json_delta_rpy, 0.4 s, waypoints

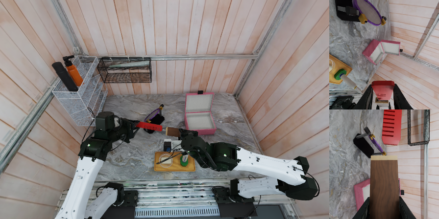R 212 -20 311, 82 35 -46, 51 -5 86, 38. L 264 185 315, 66 -55 -51, 54 -13 83, 29. Camera -115 59 895, 63 -1 -78, -3 -100 -1

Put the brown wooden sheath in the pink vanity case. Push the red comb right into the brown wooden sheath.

{"right": {"position": {"x": 2.0, "y": 1.3, "z": 18.9}, "rotation": {"roll": 4.4, "pitch": -1.4, "yaw": -1.2}, "grip": 0.00}, "left": {"position": {"x": 0.0, "y": -1.7, "z": 17.9}, "rotation": {"roll": -0.8, "pitch": -3.5, "yaw": -0.9}, "grip": 0.00}}
